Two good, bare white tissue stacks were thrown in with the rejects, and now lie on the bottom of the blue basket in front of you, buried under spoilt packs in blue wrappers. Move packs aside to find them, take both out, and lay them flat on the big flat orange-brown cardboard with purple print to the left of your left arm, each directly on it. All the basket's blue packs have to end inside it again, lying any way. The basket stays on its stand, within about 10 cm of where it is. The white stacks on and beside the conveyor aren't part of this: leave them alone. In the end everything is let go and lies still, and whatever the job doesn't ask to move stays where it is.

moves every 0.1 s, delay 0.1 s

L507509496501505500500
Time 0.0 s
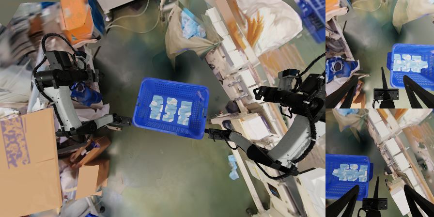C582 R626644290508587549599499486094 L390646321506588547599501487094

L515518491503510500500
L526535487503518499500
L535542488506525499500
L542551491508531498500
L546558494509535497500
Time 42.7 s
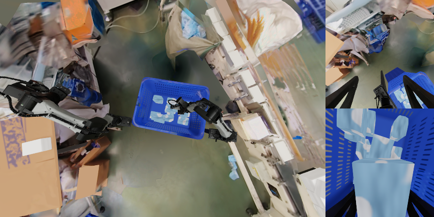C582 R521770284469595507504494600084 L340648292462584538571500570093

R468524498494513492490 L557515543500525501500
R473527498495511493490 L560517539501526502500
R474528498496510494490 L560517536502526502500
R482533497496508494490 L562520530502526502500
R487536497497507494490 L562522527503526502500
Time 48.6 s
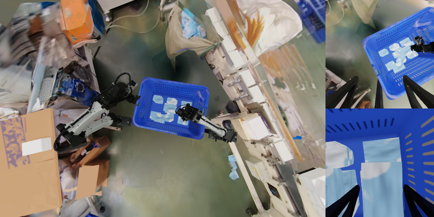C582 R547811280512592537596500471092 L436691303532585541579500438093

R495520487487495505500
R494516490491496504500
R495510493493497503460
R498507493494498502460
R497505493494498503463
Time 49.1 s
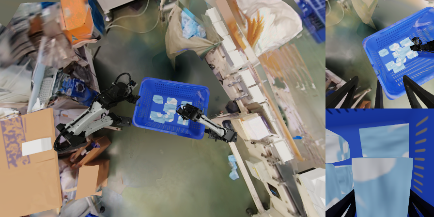C582 R546816278507595530597501474085 L436691303532585541579500438093

R497505494494498503463
R498505493494498503463
R493496497495498504490
R490487500497498504490
R490481501497499504490
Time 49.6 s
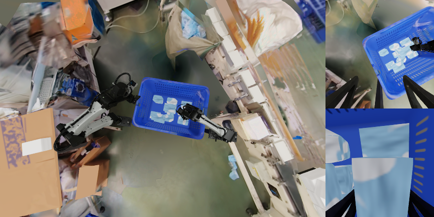C582 R546816278507595529597501474084 L436691303532585541579500438093

R491476502498499504490
R494470502499500503490
R497466505501501502490
R495470508502501502490
R492477510503501502490
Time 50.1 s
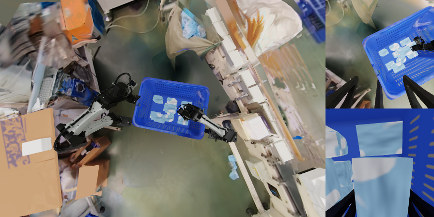C582 R548811274508597525597499475084 L436691303532585541579500438093

R490483511503501503490
R491485511503501503490
R491485511503501503490
R490485511503501503490
R490485511503501503490
R490487511503501503490
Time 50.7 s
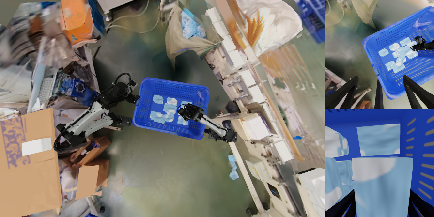C582 R548810274508597525597499475084 L436691303532585541579500438093

R493491508502501502490
R497497504
hold
hold
hold
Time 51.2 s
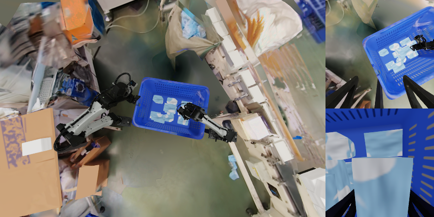C582 R546806277505596527597502474084 L436691303532585541579500438093

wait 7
R499497495500494500490
R497493490500487500490
R494487482500476500490
R489481478501467501490
R480477475501457503490
R473476474501451505490
R471478473500448506490
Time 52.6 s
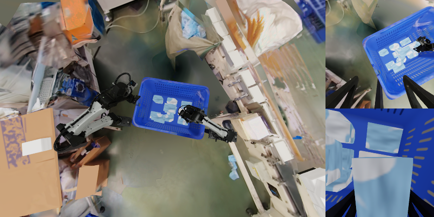C582 R550802269503596527600496504084 L436691303532585541579500438093

R472481470500446507490
R473485469499446507490
R474488467499446506490
R483499464497449504490
R493508460495451502490
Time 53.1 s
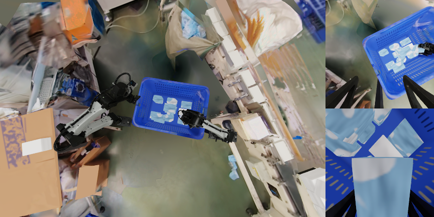C582 R547797258489597522580495559084 L436691303532585541579500438093

R487514465496454504490
R484519468497457505490
R487528469496461504490
R487534471496464505490
R489537475496471505490
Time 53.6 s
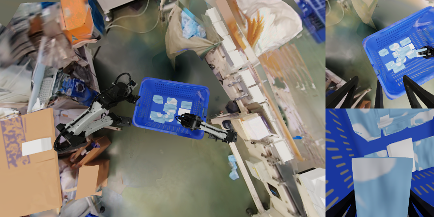C582 R544802250480597514543496590084 L436691303532585541579500438093

R495538477496478504490
R498535480496484503490
R498531483496489504490
R498524485495492504490
R498520486495494503490
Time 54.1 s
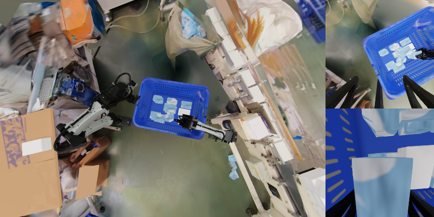C582 R543814247477597510526496596084 L436691303532585541579500438093

R497511488496494503514
R497506489496495503510
R494501490496495503509
R494496490496495503500
R493490490496495503500
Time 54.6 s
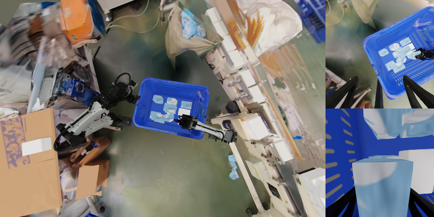C582 R541815247476596510525496597093 L436691303532585541579500438093

R492484490496496504500
R492472490496496504500
R492463490496496503500
R495458507496497504500
R498456524496497504500
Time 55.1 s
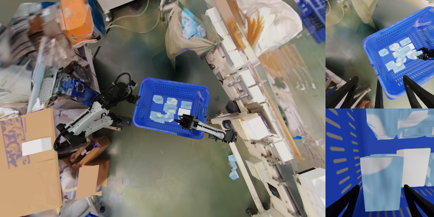C582 R542807247476597510524496597093 L436691303532585541579500438093

R499469551497497505500
R499482570498496506500
R510519553495493503500
R518548530492490500500
R517564502490488499500
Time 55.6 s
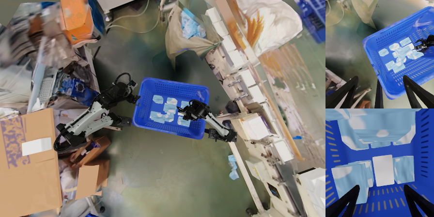C582 R543799275472594517532493594093 L436691303532585541579500438093

R521570479488487497500
R512556475490489499500
R498542484494491503500
R491524491496494505500
R491514492496495505500
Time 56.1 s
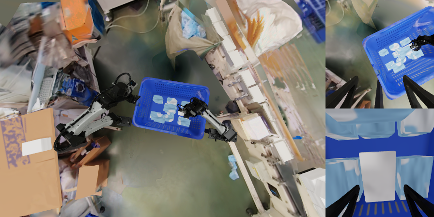C582 R546819278474596511524495597093 L436691303532585541579500438093

R497508486494496504500
R500509483494496503500
R501509482493496503500
R501509482493496503500
R501509482493496503500
R501509482494496503500
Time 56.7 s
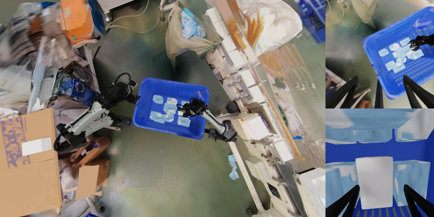C582 R544820280472595512523494597093 L436691303532585541579500438093

R502508484494497502500
R502505488496498501500
R499502494498499501500
R497499499
R498499500
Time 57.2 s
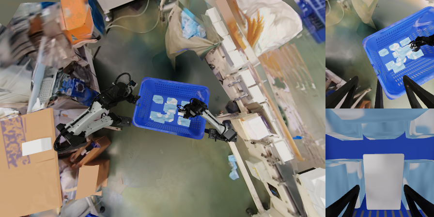C582 R545822275471595506521500598093 L436691303532585541579500438093

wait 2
R500500504502500500500
R501500507504500499500
R502502506504500498500
R503504504503500498500
R503509505504500499500
R504513504503500498500
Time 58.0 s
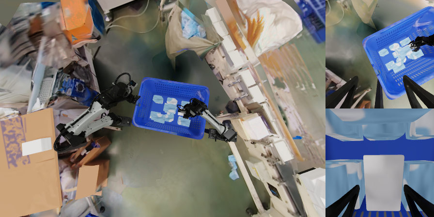C582 R545822276470595506521500598093 L436691303532585541579500438093

R503516505504500499500
R502518506504501499500
R501520505503501499500
R502520501
R504510499501500499460
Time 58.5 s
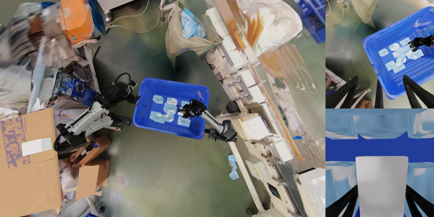C582 R544828277470595509520497598093 L436691303532585541579500438093

R504505500501500499460
R504504499500501499466
R503504499500500499467
R504503499500500499467
R498494504502500500490
